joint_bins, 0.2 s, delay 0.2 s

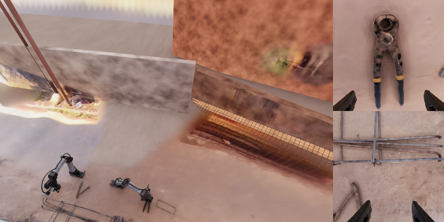R joints 0 75 74 -65 0 0, 299 -308 228, 40 0 -92, 1 -100 0, 55. L joints 76 135 117 -66 -1 -102, 111 782 61, 1 11 -99, 2 99 11, 92. Camera 646 1150 2292, -68 -16 -71, -22 98 0

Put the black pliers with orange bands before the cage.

128 128 128 128 128 128 152 128 129 125 132 128 127 255
